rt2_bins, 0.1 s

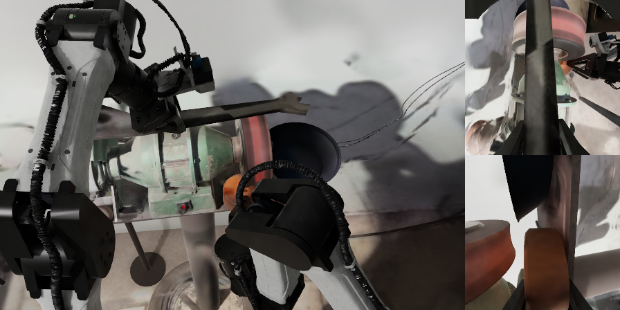R 344 -70 25, 96 -20 -20, -19 6 -98, 36. L 408 41 256, 13 -49 -86, -99 -3 -14, 36. Camera -74 43 765, 60 -12 -79, -20 -98 0

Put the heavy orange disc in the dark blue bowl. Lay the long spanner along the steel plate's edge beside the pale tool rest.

0 128 128 129 129 127 129 255 127 130 134 128 122 132 255
